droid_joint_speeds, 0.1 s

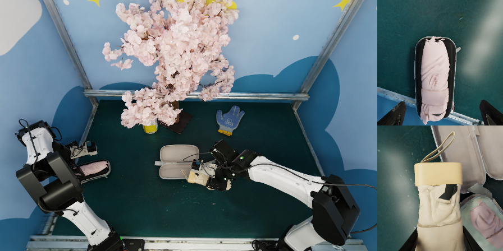R joints 48 90 61 -39 -11 -30, 235 -38 90, 13 38 -91, 96 -26 2, 48. L joints 40 108 90 -76 14 110, 285 482 107, 10 -26 -96, -93 -36 0, 91. Camera -113 63 885, 62 -2 -79, 0 -100 2

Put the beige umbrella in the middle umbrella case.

[0.04, 0.53, 0.63, -0.16, -0.05, -0.22, 0.53, 0.00, 0.00, 0.00, 0.00, 0.00, 0.00, 0.00]
